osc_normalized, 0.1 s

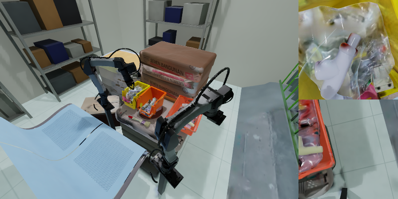R 280 -440 295, 47 2 -88, 3 -100 -1, 92. L 213 224 187, 26 -14 -96, -33 -94 4, 61. Camera -290 -566 841, 50 56 -66, 74 -67 0

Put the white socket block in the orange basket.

[0.000, 0.000, 0.000, 0.000, 0.000, 0.000, -1.00, -0.058, -0.020, -0.018, -0.040, -0.029, 0.019, -0.16]
